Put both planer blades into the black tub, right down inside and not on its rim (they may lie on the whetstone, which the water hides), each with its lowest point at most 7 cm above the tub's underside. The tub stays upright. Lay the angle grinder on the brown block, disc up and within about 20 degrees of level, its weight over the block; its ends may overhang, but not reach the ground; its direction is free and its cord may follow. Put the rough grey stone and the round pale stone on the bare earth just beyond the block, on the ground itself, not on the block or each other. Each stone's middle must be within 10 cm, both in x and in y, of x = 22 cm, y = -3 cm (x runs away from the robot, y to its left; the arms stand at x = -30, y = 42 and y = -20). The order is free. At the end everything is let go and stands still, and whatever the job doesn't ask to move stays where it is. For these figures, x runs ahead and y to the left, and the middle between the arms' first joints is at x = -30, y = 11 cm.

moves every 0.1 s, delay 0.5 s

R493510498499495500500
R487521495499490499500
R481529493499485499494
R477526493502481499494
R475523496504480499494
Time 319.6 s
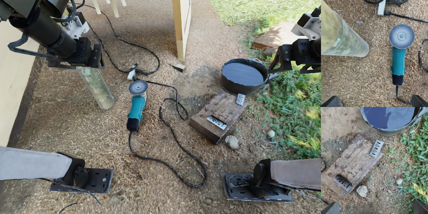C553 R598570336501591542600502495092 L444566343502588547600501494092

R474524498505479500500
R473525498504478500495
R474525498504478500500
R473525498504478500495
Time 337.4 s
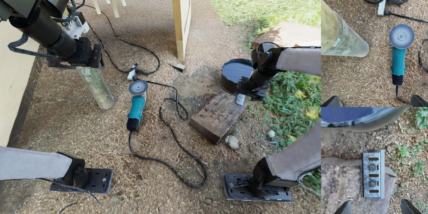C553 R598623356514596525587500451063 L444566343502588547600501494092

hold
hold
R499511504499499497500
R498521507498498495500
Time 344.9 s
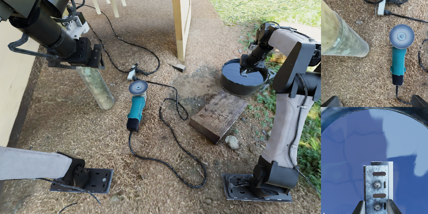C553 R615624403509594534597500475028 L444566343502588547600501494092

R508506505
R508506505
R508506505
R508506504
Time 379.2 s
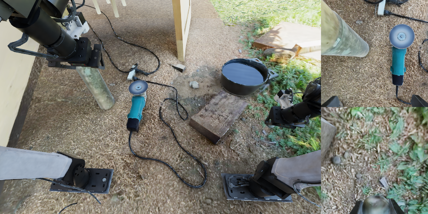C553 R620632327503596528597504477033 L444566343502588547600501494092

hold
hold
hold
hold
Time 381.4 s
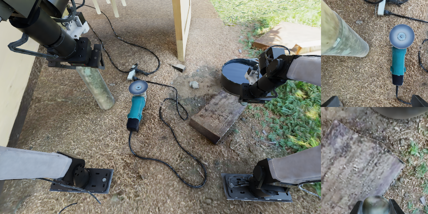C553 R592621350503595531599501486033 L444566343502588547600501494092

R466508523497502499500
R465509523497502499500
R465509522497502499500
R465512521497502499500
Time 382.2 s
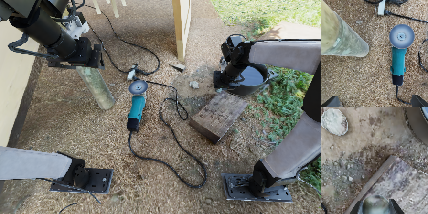C553 R571620368501595532600502490033 L444566343502588547600501494092

R475541513497502498500
R479543511498503498500
R483539513
R485533513502503500500
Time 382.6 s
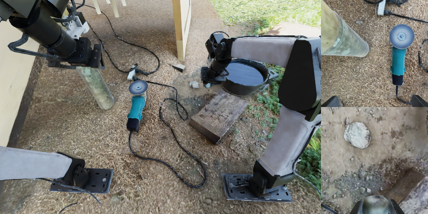C553 R558622378500595532600502493033 L444566343502588547600501494092

R489523512503502500500
R491520510503502500500
R491520508502502500500
R492523506
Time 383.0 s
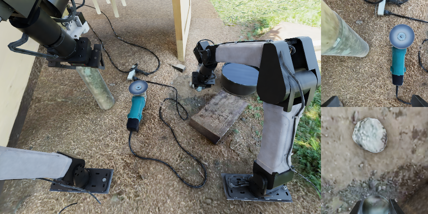C553 R551633381502596527600500494033 L444566343502588547600501494092

R492524504
R492522504
R492521503
R492522502
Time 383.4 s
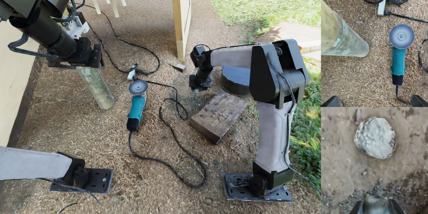C553 R549638383501596528600501493033 L444566343502588547600501494092

R493523502
R494520500
R495518499
R495516499
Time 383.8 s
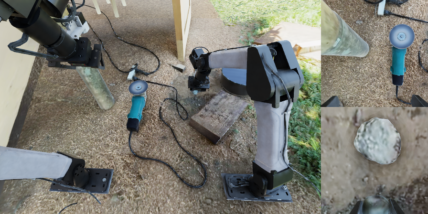C553 R549641384501596529600501493033 L444566343502588547600501494092

R495516498
R495516498
R495516497
R496514497
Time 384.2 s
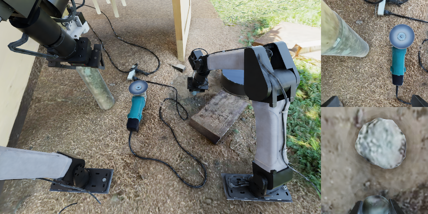C553 R548643385501596529600501493033 L444566343502588547600501494092

R499509497
R502505498
R503503498
R503504497
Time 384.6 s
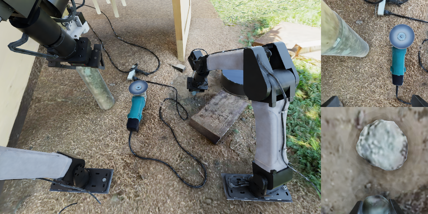C553 R547644386501595530600501492033 L444566343502588547600501494092

R502503496
R502502497
R501501499
hold
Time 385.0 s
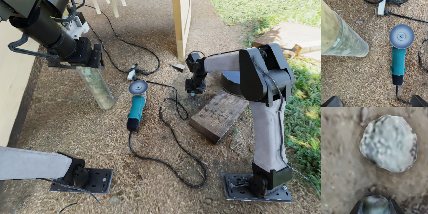C553 R546646386502595530600501491033 L444566343502588547600501494092

hold
hold
hold
R501501499500500499517
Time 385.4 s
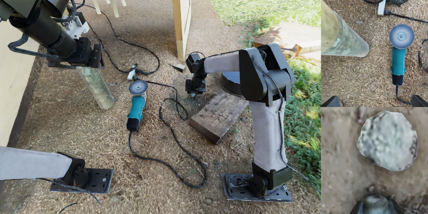C553 R546647385502596529600500491033 L444566343502588547600501494092

R501501499500500499517
R500501499500500500511
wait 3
R501486497
R502472493
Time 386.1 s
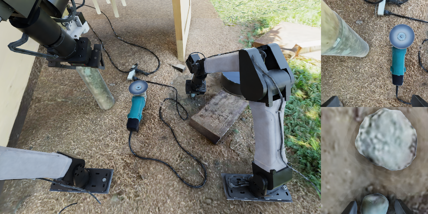C553 R547647385503596529600500491049 L444566343502588547600501494092

R503459490
R503446487
R504436487
R504434486
R508437484
R511438483
R518441482502501500500
R522444480503501501500
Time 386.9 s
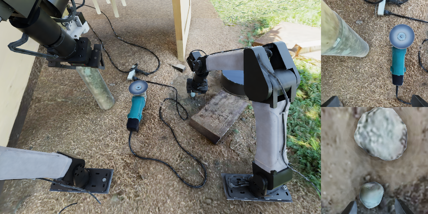C553 R547643383503596528600499491049 L444566343502588547600501494092

R532452478503502500506
R538463474501502500506
R540474472500501499507 L506511502
R539480472 L512523504501500500500
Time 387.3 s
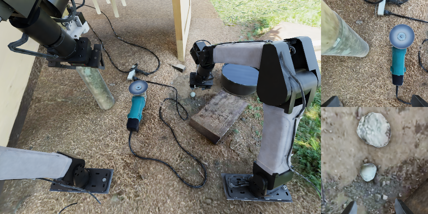C553 R549629378503596528600499491049 L444566343502588547600501494092

R537482472501499500505 L518533506502500500500
R536480474 L520533509506499499500
R535479476503498501505 L520528512509497498500
R533479479504498502500 L520526515511496497500
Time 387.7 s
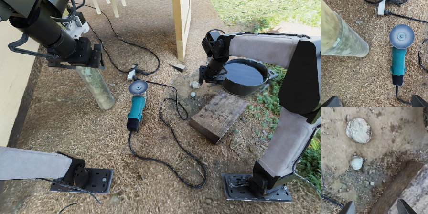C553 R558618373504595530599500486055 L444567343502588547600501494092

R532480479504498502505 L520526516511496497500
R531481479504497503500 L520527517511496497500
R531481480505497503505 L521527517510496497500
R531482479505497503500 L521526517511496497500
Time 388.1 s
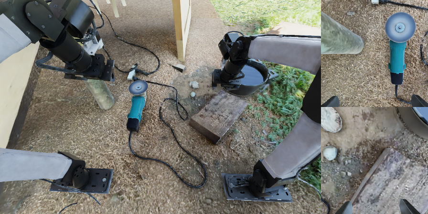C553 R572616364508596528598497482061 L450580342502591542599502490092

R530482479505497502505 L522527518510496497500
R529483480505496502500 L522531517509496497500
R528483480505496502505 L522533518508496498500
R528483480505496502500 L522535517508496498500
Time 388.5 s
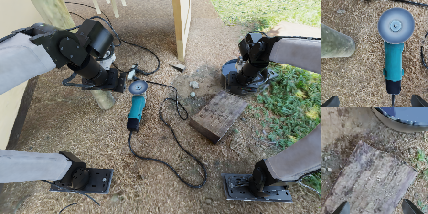C553 R585614357509596528598497478067 L456592344503589545599502490092

R528484479504495502505 L523535517508497498500
R528484478504495502500 L523534517508497497500
R527485477504495502505 L516521515508497497500
R526486476503495502500 L509509512507496498500
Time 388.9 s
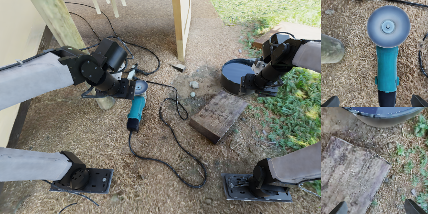C553 R597612351510595529597497475073 L462601345504587549600501490092

R524486476503495502506 L504499510506496498500
R524486477503494502500 L502499508505497499500
R521485479504494502505 L501501505503498500500
R518484483504494502500 L500501504503498500500
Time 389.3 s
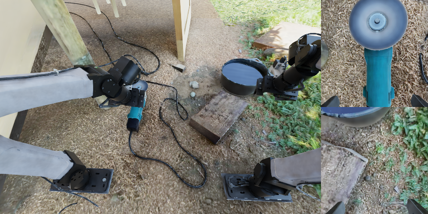C553 R611610344511594531596498471079 L469615348504586551600501490092

R513482488505494501500 L499503502
R504482495505493501500 L499503501
R503481498506494501500 L499503500
R504480499506494501500
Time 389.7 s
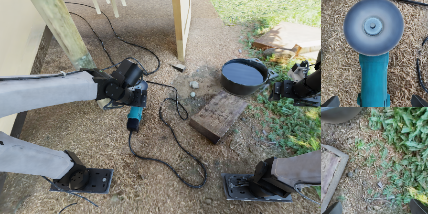C553 R622609338512595530595498468085 L471616349505584554600499491092

R506480499506496500500
R506480500506496500500
R504482501506495501500
R504482501506496501500
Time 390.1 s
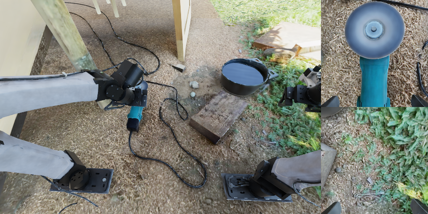C553 R629609331511595529595499468088 L471616350504583556600499493092

R504483501505496501500
R503484502505496501500
R500485503505496501500
R498486504505496501500
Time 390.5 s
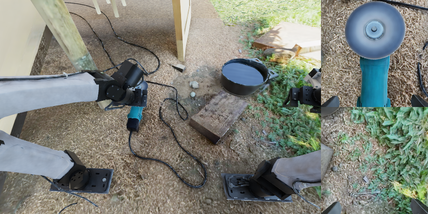C553 R632608329511595530595499468088 L471616350504583556600500493092

R496486505505496501500
R496486505505496501500
R497486505505496501500
R497486505505496501500
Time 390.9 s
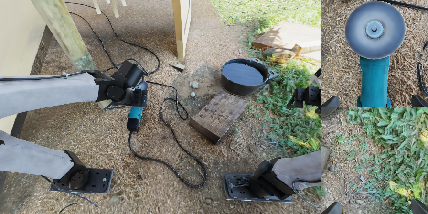C553 R635607328511594531595499468088 L471616350504583556600500493092

R497487505504497501500
R497491503503498500500
R497495501
R498497500
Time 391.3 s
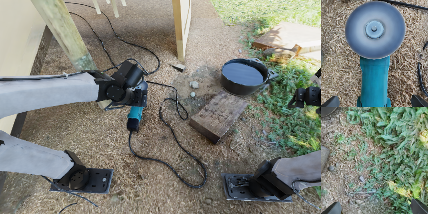C553 R635607328511594531595499469088 L471616350504583556600500493092

R499497500
R500497500
R500497500
hold
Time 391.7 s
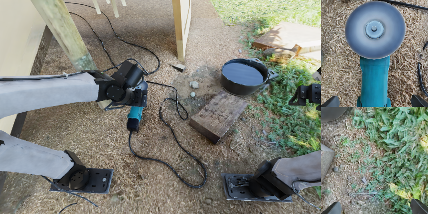C553 R635605329509593535596501471088 L471616350504583556600500493092

hold
hold
hold
L500514498
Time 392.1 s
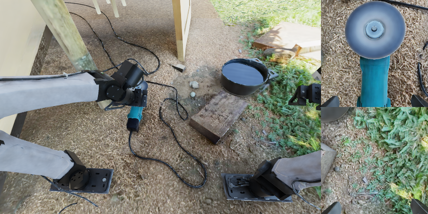C553 R634604329509593535596502471088 L471616350504583556600500493092

L500529497499502500500
L500539502
L504539510
L508533521503502497500
L510528527504502496500
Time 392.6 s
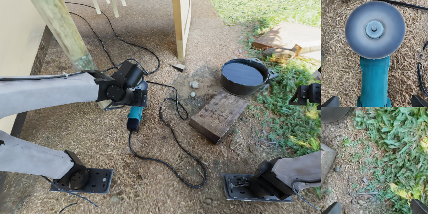C553 R634604329509593536596501471088 L471617350504583556600500493092

L508521528504501496500
L507516526504501496500
L506507519503501496500
L505502514503501496500
